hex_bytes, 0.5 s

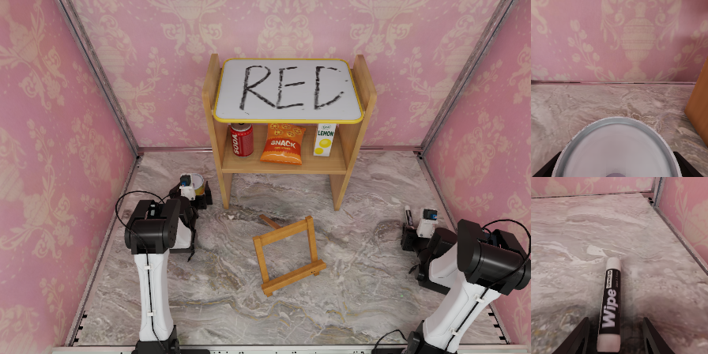R 480 869 497, 12 42 90, 99 0 -13, 49. L -257 841 654, -3 10 99, 100 0 3, 91. Camera 882, 0 77 63, 100 0 0

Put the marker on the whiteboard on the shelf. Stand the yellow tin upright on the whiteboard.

7FB7F8803800800800EAC7FF80080280080B800664
